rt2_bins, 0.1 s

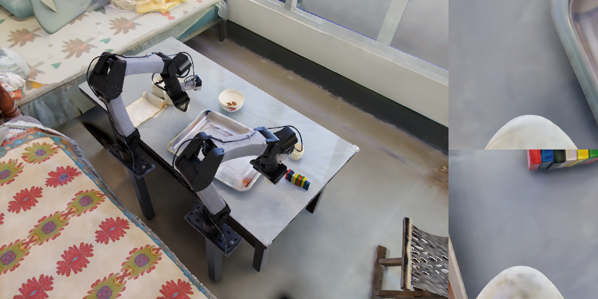R 253 -277 99, 24 -1 -97, -5 -100 0, 55. L 294 232 96, 21 -6 -98, -32 -95 -1, 57. Camera -387 -638 1106, 47 43 -77, 68 -74 0

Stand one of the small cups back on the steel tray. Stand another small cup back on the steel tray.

0 127 140 128 128 128 132 215 130 117 129 129 128 124 211
